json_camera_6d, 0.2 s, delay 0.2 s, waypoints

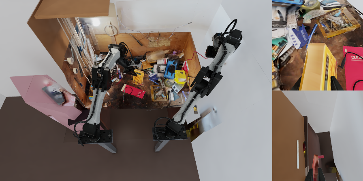R 472 -240 912, -6 -11 99, 99 12 7, 7. L 4 -128 999, 73 54 42, -32 81 -48, 39. Camera 889, -2 -50 -87
{"right": {"position": [0.472, -0.240, 0.912], "rotation": [0.129, -0.987, -0.100, 0.990, 0.122, 0.072], "gripper": 0.007}, "left": {"position": [0.004, -0.128, 0.999], "rotation": [0.601, -0.218, -0.769, -0.323, 0.814, -0.483], "gripper": 0.039}}

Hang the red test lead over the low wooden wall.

{"right": {"position": [0.462, -0.223, 0.937], "rotation": [0.122, -0.993, -0.002, 0.986, 0.121, 0.116], "gripper": 0.000}, "left": {"position": [0.004, -0.128, 0.999], "rotation": [0.601, -0.214, -0.770, -0.323, 0.816, -0.479], "gripper": 0.032}}
